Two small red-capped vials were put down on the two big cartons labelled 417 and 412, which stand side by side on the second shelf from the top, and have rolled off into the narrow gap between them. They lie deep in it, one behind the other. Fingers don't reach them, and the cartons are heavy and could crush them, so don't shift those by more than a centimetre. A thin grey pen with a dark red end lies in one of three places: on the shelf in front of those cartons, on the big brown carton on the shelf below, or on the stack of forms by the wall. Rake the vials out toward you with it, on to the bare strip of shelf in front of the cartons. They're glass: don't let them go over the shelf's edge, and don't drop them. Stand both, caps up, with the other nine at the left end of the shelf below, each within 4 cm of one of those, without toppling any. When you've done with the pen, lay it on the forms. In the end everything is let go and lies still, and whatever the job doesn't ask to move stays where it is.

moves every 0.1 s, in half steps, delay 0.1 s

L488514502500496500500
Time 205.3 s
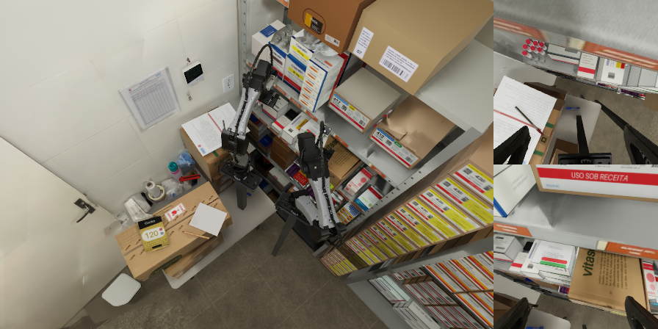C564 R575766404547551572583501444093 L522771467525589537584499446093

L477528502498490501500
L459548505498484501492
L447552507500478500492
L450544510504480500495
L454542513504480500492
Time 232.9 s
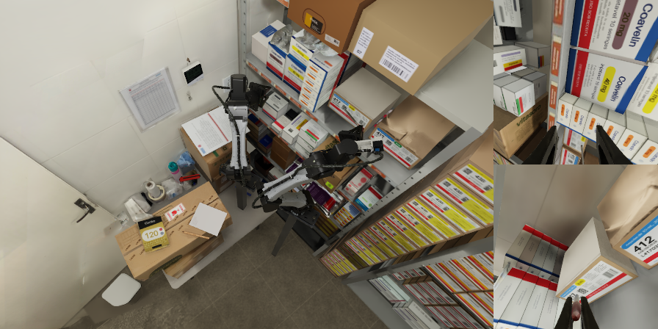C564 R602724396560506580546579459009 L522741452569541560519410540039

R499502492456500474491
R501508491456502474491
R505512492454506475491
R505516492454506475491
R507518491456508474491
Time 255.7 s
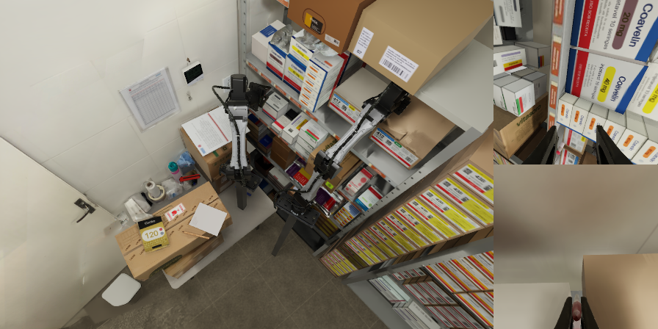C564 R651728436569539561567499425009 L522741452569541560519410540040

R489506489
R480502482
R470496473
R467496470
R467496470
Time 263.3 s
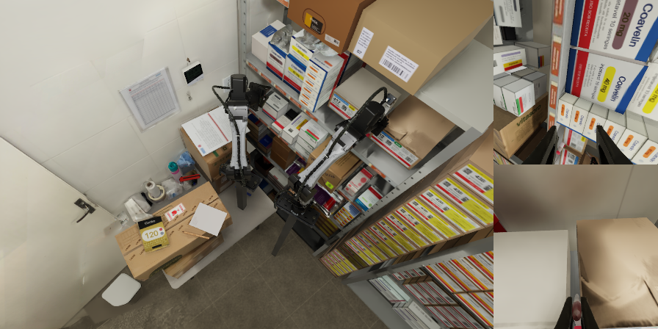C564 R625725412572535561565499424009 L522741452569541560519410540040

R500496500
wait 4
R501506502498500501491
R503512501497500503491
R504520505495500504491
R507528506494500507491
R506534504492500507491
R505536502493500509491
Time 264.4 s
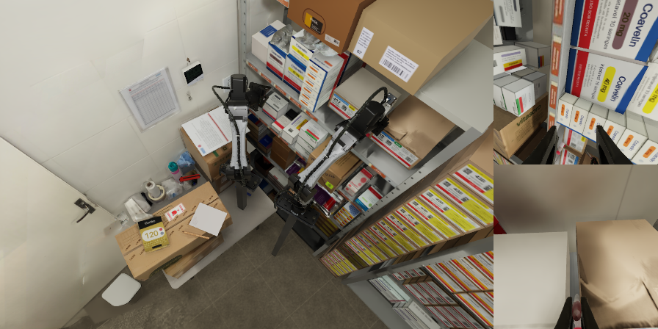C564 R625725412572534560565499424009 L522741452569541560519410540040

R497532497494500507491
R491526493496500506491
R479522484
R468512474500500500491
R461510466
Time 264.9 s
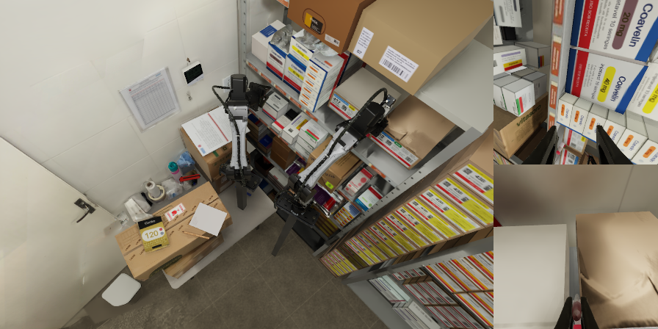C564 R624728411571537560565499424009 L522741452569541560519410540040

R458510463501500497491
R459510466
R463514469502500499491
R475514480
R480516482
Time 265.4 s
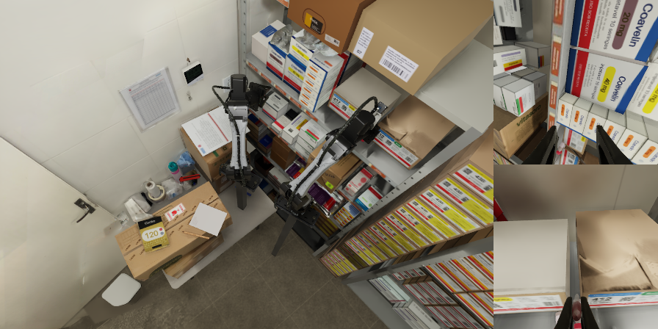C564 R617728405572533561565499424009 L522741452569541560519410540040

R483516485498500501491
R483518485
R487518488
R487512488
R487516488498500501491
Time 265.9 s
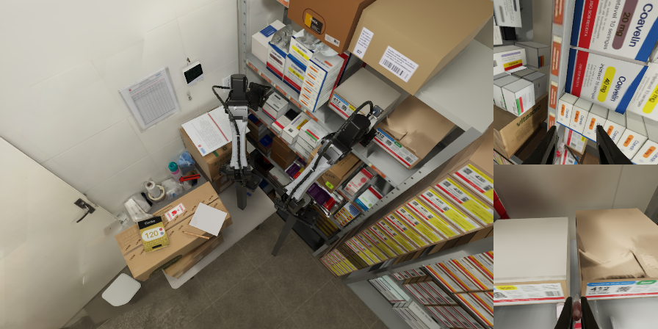C564 R614728402573531561564499424009 L522741452569541560519410540040

R484520487
R484520487
R487514488
R493514492
R496516495
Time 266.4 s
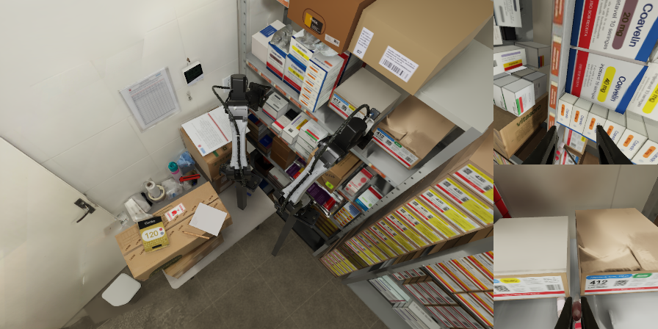C564 R611728400573530561564499423009 L522741452569541560519410540040

R499518496
R499518498
R497520499
R497518499
R497518499
R497512497
R497508497
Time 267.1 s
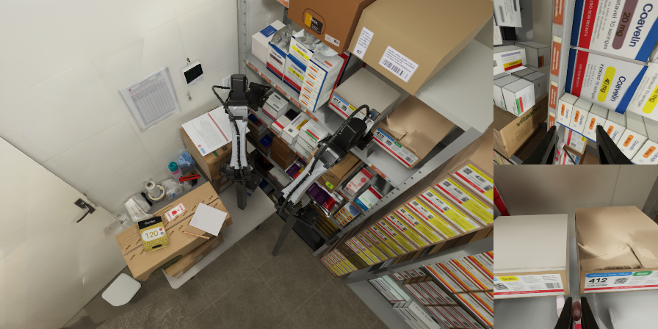C564 R611730400573532561564499423009 L522741452569541560519410540040

R497504499
hold
hold
hold
hold
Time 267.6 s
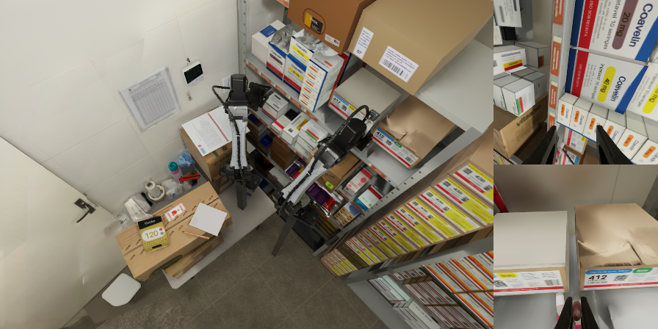C564 R611730400573533560564499423009 L522741452569541560519410540040

hold
R498492501504500499491 L501502504
R497486499505500496491 L502504506
R489466498508498493491 L504506509500502500505
R481446496511498489491 L505508513499502498505
R463426504514498486491 L502506512
R447418512515498488491 L504504509
R456438508512500491491 L503500507
R461456504510508498491 L502500506
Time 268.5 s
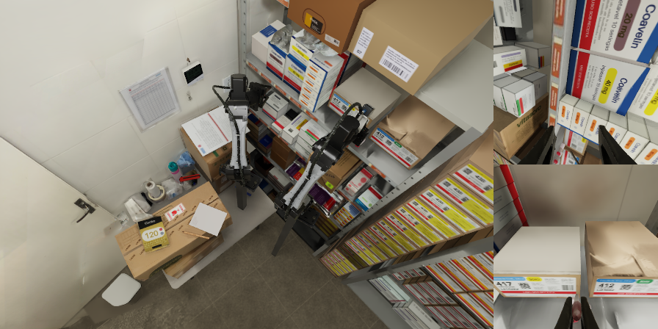C564 R601717402569521569571498430009 L522741453569541559519410540044

R463472510508514503491 L502502506
R447472525507510506491 L502502506
R450476515508516505491 L502502506
R455484505511522506491 L501502504
R455490500513524506491
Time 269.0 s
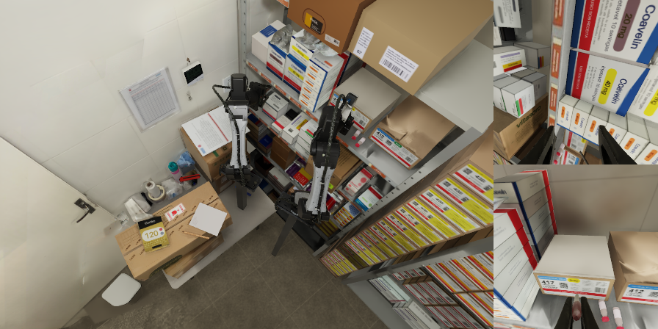C564 R587712409563519575577502436009 L522742454569541559519410540044

R481492490510526505491
R482502486516524507491
R470514488518518508491
R444522498523508508491
R445536497526506512491
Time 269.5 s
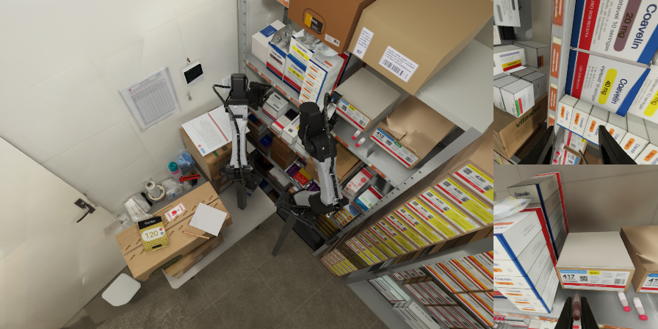C564 R574713412562517577577508436009 L522742454570541559519410540044

R454544492529506515491
R459548492530504516491
R466546489536502522491
R467548493540498525491
R473538496537498524491
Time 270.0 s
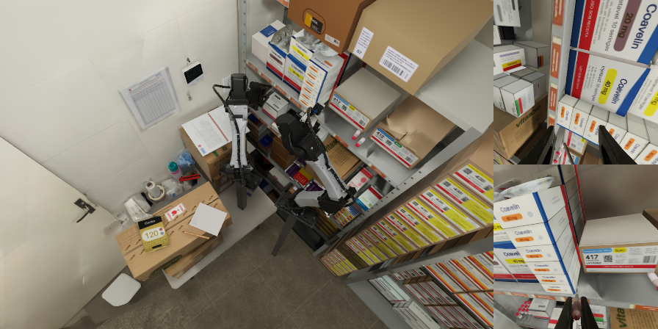C564 R560728413555511583580521444009 L522742454570541559519410540044

R470530505540492532491
R463528514544490537491
R453532529543484539491
R449518539542480544491
R445498551542474548491
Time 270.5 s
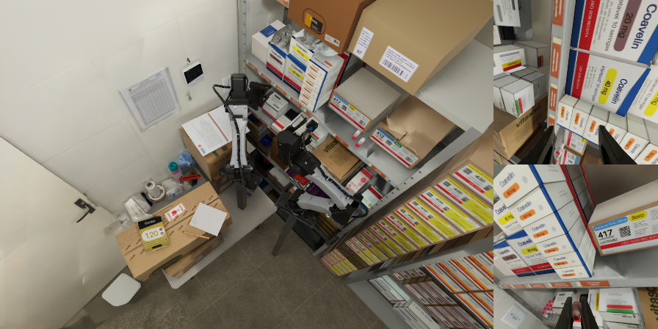C564 R554741416546502589578546458009 L522742454570541559519410540044

R444496560539472547491
R445488568536470548491
R442484572532468545491
R449486558525472537491
R453486550521474533491
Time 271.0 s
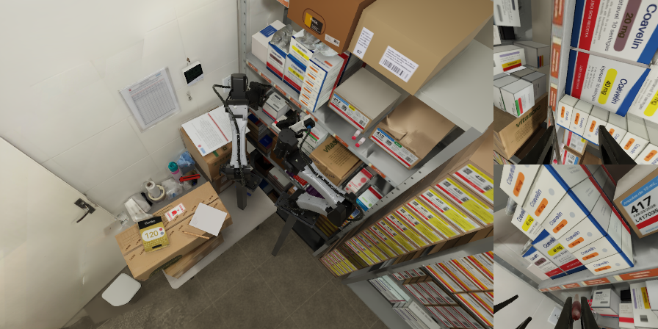C564 R546742428535496594569569477009 L522742454570541559519410540044

R458486542517478528491
R468484538514482527491
R472484532513484523491
R478480526512486521491
R482474520512488519491
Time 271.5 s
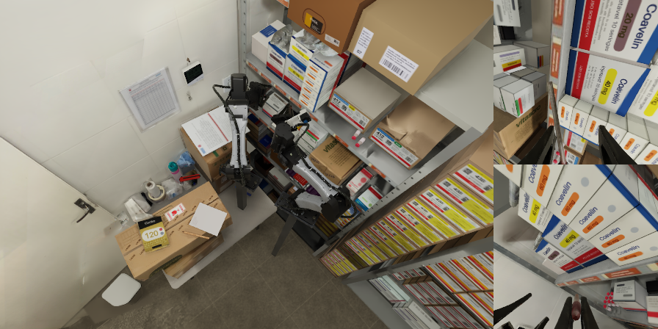C564 R541743435527495596562577487009 L522742454570541559519410540044

R485472517511490517491
R485472517510492515491
R486476518510492515491
R486476518509492514491
R490478512509494512491
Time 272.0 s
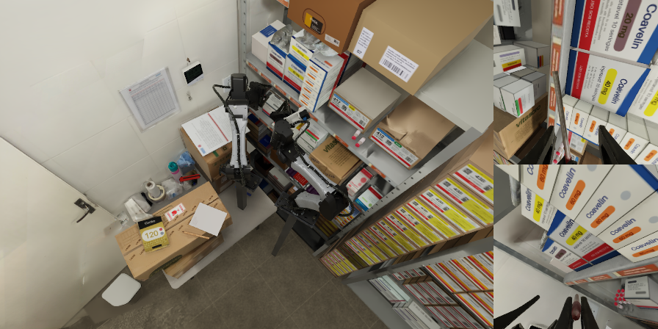C564 R539742438523494597558581491009 L522742454570541559519410540044

R492476507508496510491
R494478502507496508491
R496478501505498509491
R496480501505498507491
R498480501505498507491
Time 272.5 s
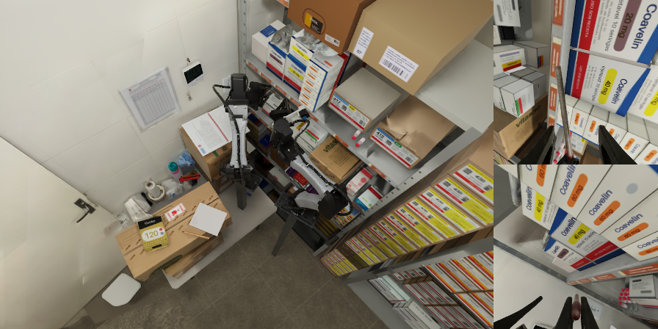C564 R538741439522493597556582493009 L522742454570541559519410540044

R498488501
R498496501
hold
hold
hold
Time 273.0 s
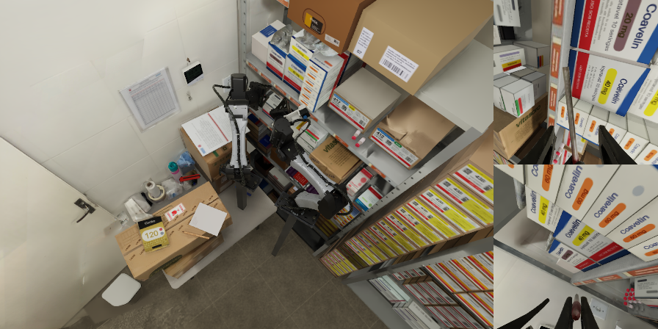C564 R538739439522492597554584495009 L522742454570541559519410540044

hold
L505504502498502501500
L510508503496504501500
L516514509492508501500
L520522514488510502500
L522526519485510501489
L522524519486508503489
L517520515488506502493
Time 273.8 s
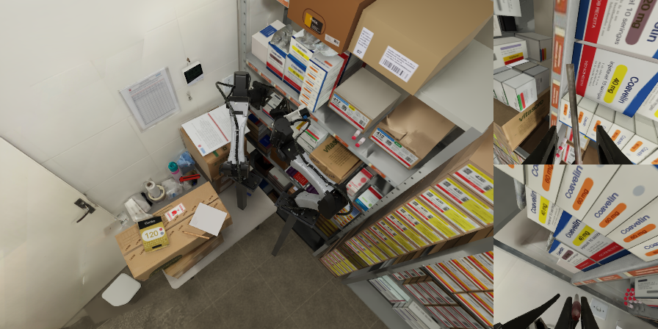C564 R538739439522492597554584495009 L527745455574544550523413544034

L511512511493504503500
L509508512494502502493
L512508508494504502493
L512508510494506502500
L510506509
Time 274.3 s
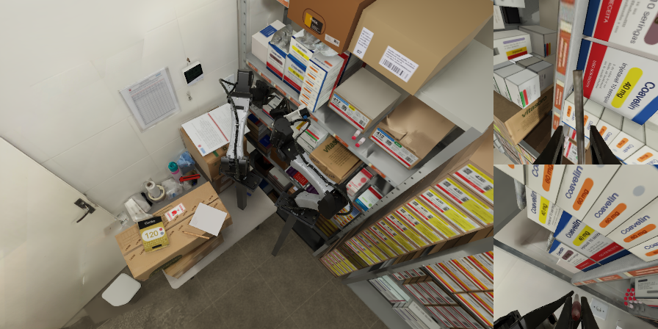C564 R538739439522492597554584495009 L529747456576547545525415546027

L507502508
L506498504
L501496504
L500494504500500500473
L500496504500500500473
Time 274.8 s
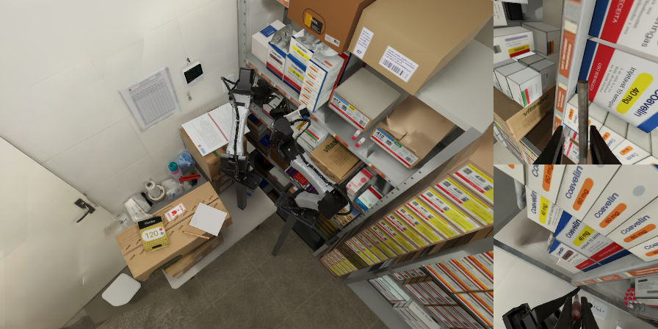C564 R538739439522492597554584494009 L531749458576549542526417548019

L498498501500500500491
R502494499 L499498496501502502494
R502494499 L499498496503502503494
R502496499 L500498496503502503494
R502496499
R502496499
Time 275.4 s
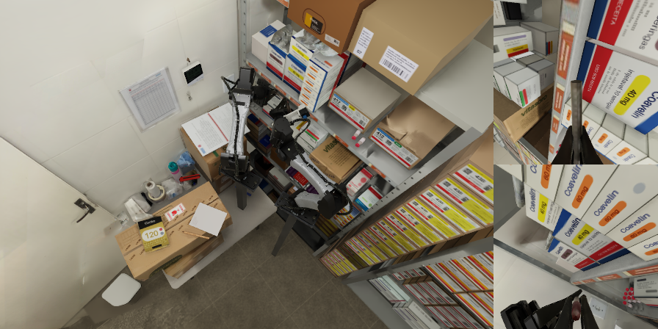C564 R538740439521493597555584494009 L531749459576548542525417550007

R502496499
hold
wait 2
R502498499500500500508
hold
hold
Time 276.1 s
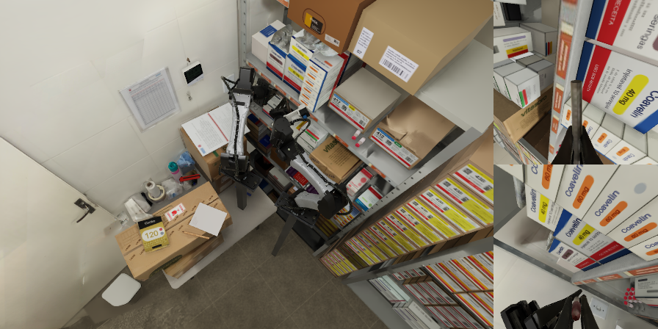C564 R538740439521492597554584495009 L531748459576548543525417549007

hold
hold
R502498499500500500514
R502498499502500499512
R498498490503498501518 L496506506493496498494
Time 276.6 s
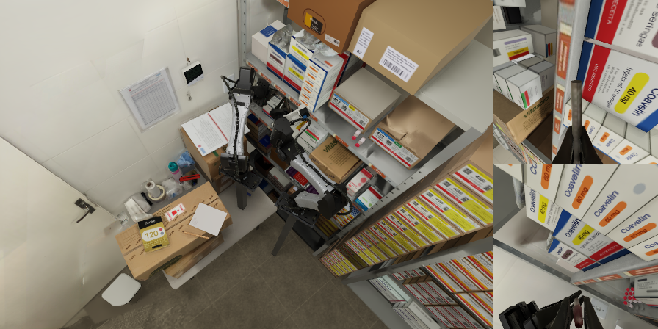C564 R538739439522492597554584495018 L530749458576549543528416546007

R491508482500494500511 L492506523490492495494
R492514469499492496510 L476526537488490502494
R494524462495490493500 L463540549490492506494
R503530463491492486500 L448556548491496514494
R512534470486498480500 L444570545491502521494
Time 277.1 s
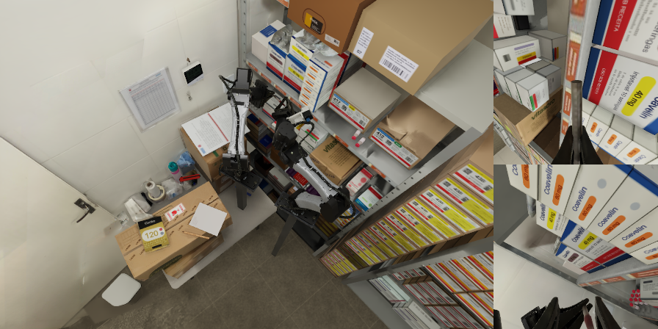C564 R540736434520488597552586500036 L526752459573553543532418547007

R514546480481500473500 L449570535493506520494
R518560491474504467500 L452572525495510521494
R524564495469508463500 L450570519498510522494
R529562497468510461500 L445576523497510525494
R518556502471506468500 L457560523494506517494
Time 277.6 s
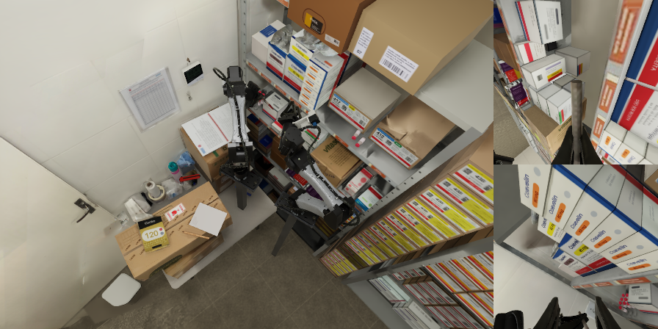C564 R547736428523490597561579493036 L515766465564567538550426545007

R521550498471506470500 L455562522494506517494
R525544497471506468500 L450566521495506519494
R533540492471508468500 L441578525494504524494
R521536494475504475500 L455564522494502517494
R521538492473502474500 L454562524495502519494
